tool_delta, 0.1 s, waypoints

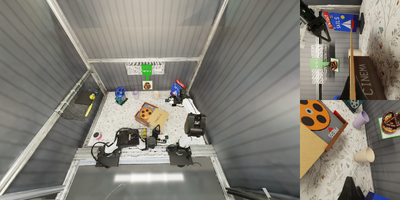R 153 699 547, -70 57 42, 2 -58 81, 0. L 65 810 334, 38 0 92, 1 100 0, 4. Camera 901, -2 78 63, 100 2 0

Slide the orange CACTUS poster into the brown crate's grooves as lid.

R500500500499499499500 L490501505500496500496
